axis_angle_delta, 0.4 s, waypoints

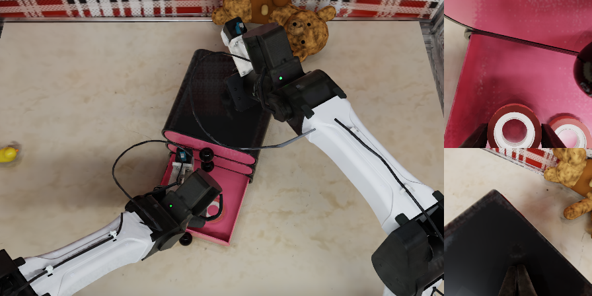R 474 -33 197, 59 33 -74, 49 -87 0, 0. L 278 78 43, 48 -6 -88, -12 -99 0, 52. Camera 52 12 885, 37 -2 -93, -2 -100 1

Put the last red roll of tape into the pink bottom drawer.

right position: -0.2 -0.2 -1.5; rotation: -0.36 0.93 -0.04 2.7
left position: 0.2 0.2 -0.7; rotation: 0.83 -0.34 0.44 0.8; gripper: 4.1
